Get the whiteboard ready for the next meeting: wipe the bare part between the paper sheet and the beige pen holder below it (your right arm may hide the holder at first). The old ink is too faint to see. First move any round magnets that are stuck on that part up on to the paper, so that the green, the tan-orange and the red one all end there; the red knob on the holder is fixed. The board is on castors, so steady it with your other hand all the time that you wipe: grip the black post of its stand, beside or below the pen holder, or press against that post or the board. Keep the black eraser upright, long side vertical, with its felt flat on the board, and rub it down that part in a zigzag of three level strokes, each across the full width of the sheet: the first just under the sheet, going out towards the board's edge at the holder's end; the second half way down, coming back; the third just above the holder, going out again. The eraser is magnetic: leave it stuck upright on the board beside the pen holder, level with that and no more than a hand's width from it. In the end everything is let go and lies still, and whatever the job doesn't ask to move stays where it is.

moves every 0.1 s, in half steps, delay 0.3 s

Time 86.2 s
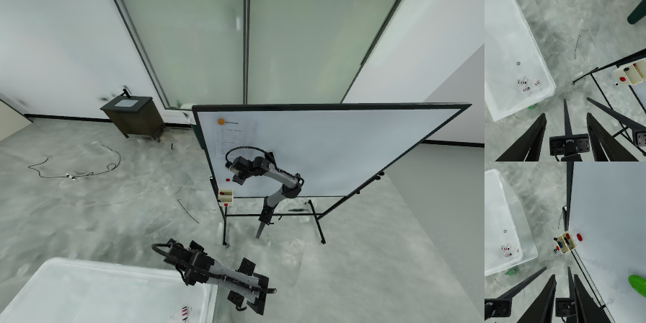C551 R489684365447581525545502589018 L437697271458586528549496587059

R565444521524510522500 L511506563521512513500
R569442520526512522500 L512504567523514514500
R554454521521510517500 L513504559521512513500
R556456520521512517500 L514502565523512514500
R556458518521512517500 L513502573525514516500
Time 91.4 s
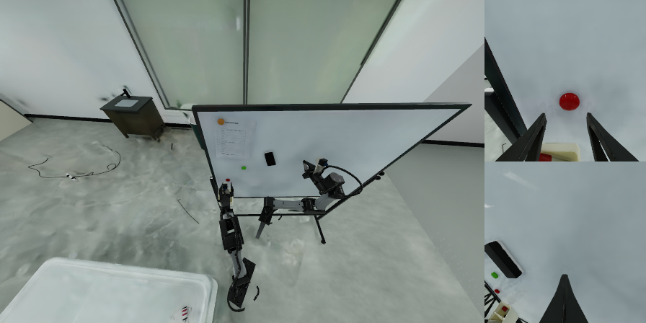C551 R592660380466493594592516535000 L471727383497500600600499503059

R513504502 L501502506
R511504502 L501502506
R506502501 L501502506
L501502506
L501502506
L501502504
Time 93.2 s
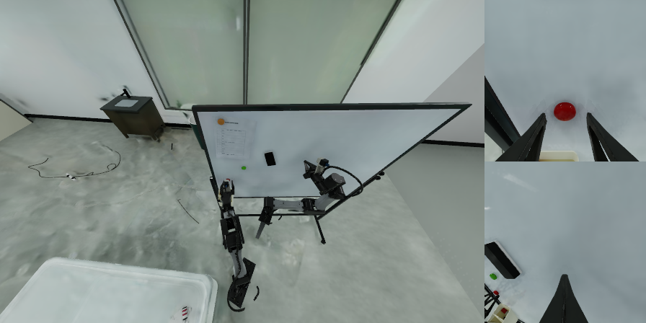C551 R594660381467492594592517534000 L473726386498500600600500502059

L500504502
L500504500
L500504502
L500504502
L500504502
L500504500
L500504502
L500504502
hold
L500504500
L500504500
L500504502
L500504502498500498460
L500504502498500498460
L496504503498500498479
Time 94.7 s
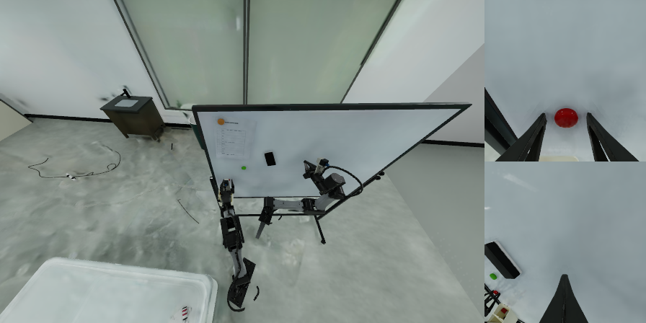C551 R594660381467492594592517534000 L472725388497500600600500503059

L498502502498500498489
L498502502498500498489
L500502502498500498489
L500498476
L501496451
L508456444
L517398448
L523334469511500502490
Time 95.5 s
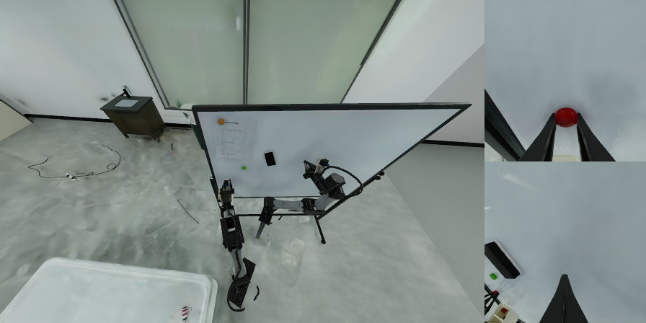C551 R594660381467492594592517534000 L473727387498502600600500502030

L524318477511500502490
L526336487
L527354493
L525366491493498497490
L522368488491498497490
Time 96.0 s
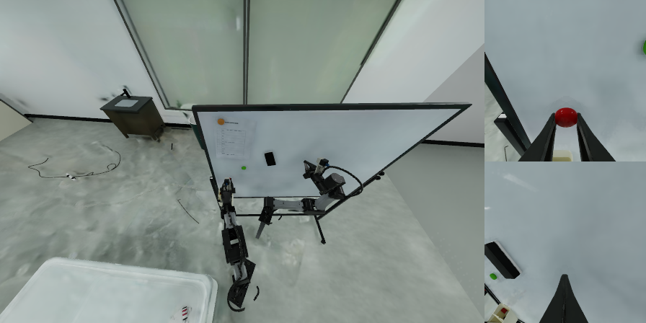C551 R594660381467492594592517534000 L475710380498500600600500502030

L524364486491498497490
L523362482491498497490
L525360481493498497490
L525364479491498497490
L521386494491498497490
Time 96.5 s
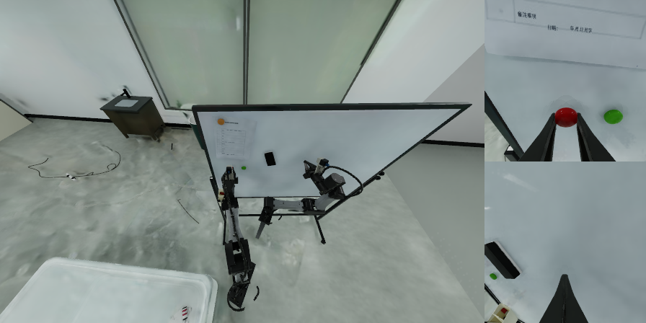C551 R594660381467492594592517534000 L481677382498498600600501502030

L515412514489498498490
L506474532487498496490
L499530541481498495490
L496556535479498496490
L496536525485498497490
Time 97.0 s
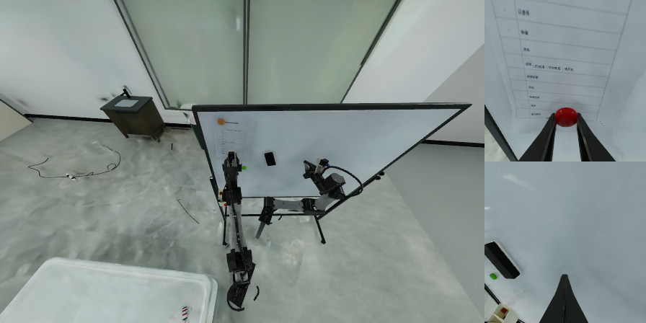C551 R594660381467492594592517534000 L486644382498492600600501502030

L499504514
L500492512
L499492508
L498492502506500501490
L500492502508500501490
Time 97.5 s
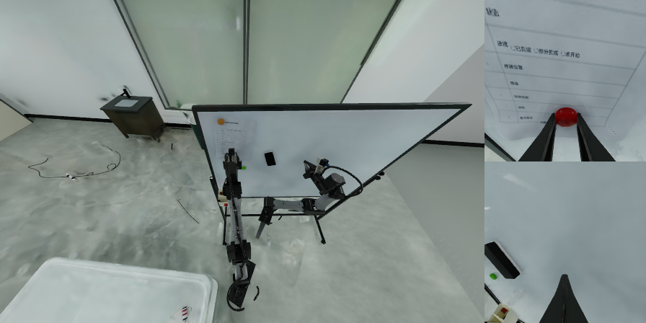C551 R594660381467492594592517534000 L486650388498503600600500502030

L499494504508500501490
L501494504508500501490
L501494504508500501490
L499494504508500501490
L499494504506500501490
L501494504506500501490
L501494504506500501490
L499494504506500501490
L499494504506500499490
L501494504506500499490
L501494504506500499490
L501494504506500499490
L500494502508500499514
L500494500508500499513
L500494500506500499509
L506494499
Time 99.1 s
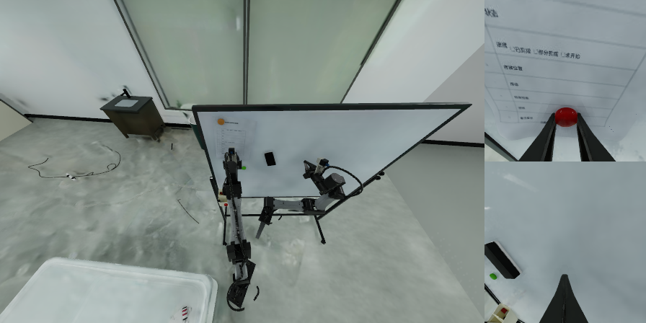C551 R594660381467492594592517534000 L486650388497504600600500503032

L508496476504502499508
L508498452504502499508
L516516440504502499513
L521510433508502501509
L527504446514502501505
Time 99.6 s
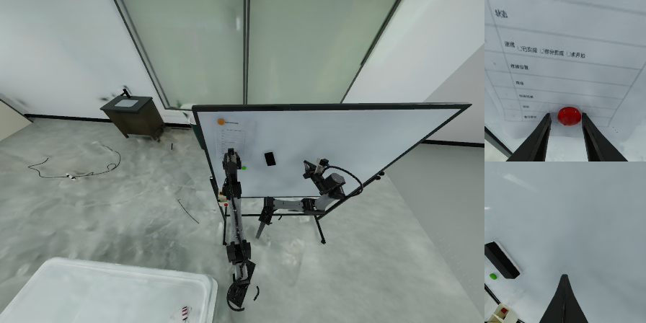C551 R594660381467492594592517534000 L485652387496504600600500504047

L530512464516502501500
L529524479516502501500
L526536485512500500500
L523532484512498500500
L523524482516498499500
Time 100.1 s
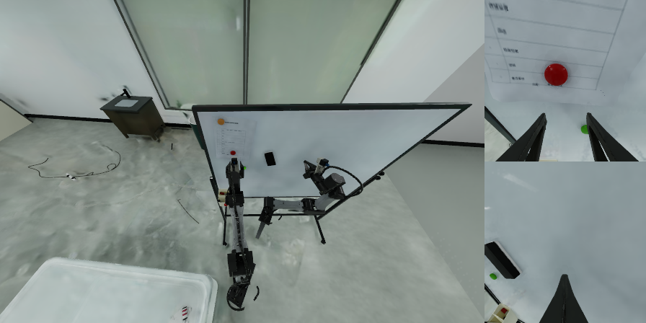C551 R594660381467492594592517534000 L490664380498507600600500502058

L523518480518498501500
L521518480518498499500
L521518480516498499500
L519518482516498499500
L511500484516498499500
